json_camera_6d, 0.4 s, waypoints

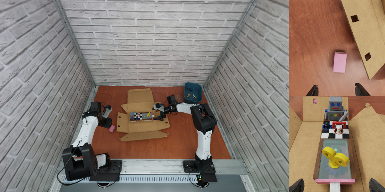R 80 149 960, -89 32 32, -6 -78 62, 89. L -268 199 849, 8 36 93, 96 21 -16, 46. Camera 901, 1 -63 -78
{"right": {"position": [0.080, 0.149, 0.960], "rotation": [-0.455, -0.534, -0.713, -0.058, -0.781, 0.622], "gripper": 0.089}, "left": {"position": [-0.268, 0.199, 0.849], "rotation": [0.252, -0.908, 0.335, 0.964, 0.208, -0.162], "gripper": 0.046}}

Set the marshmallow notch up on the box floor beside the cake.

{"right": {"position": [0.119, 0.123, 0.917], "rotation": [-0.481, -0.611, -0.629, 0.072, -0.742, 0.666], "gripper": 0.089}, "left": {"position": [-0.262, 0.239, 0.884], "rotation": [0.347, -0.888, 0.301, 0.932, 0.291, -0.216], "gripper": 0.046}}
